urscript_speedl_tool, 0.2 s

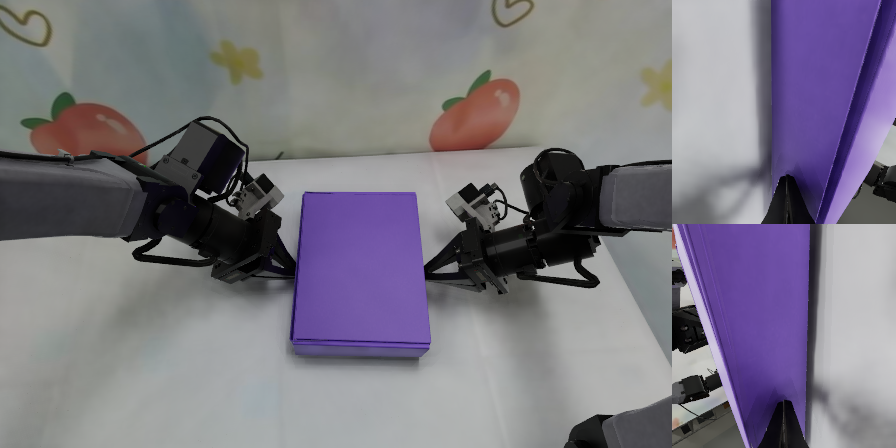R 157 502 238, -78 62 1, 62 78 -6, 0. L -32 512 241, 72 69 -7, 69 -73 2, 0. Camera 541, 5 85 53, 100 -6 0

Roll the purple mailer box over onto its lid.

speedl(in_tool([0.000, 0.000, 0.000, 0.00, -0.01, -0.02]), a=5) # right
rq_move(255) # right
speedl(in_tool([0.002, 0.001, 0.002, 0.01, -0.01, 0.01]), a=5) # left
rq_move(255) # left
